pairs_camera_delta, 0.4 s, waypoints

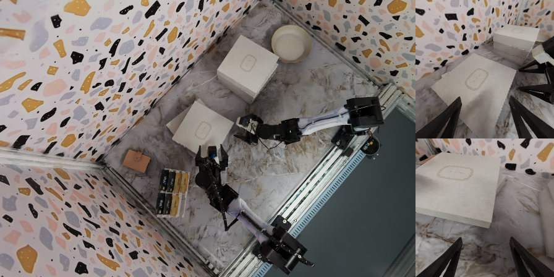R 140 -49 1125, -78 -17 61, 31 -94 14, 79. L 11 39 1026, -7 -83 55, 100 -6 3, 80. Camera 1164, 0 -16 -99

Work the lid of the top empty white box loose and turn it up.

R: position x=-1 y=-3 z=-4 rotation rx=-0.7 ry=+0.8 rz=+1.9 grip=+1 | L: position x=+5 y=-45 z=+2 rotation rx=-2.3 ry=+5.0 rz=+21.7
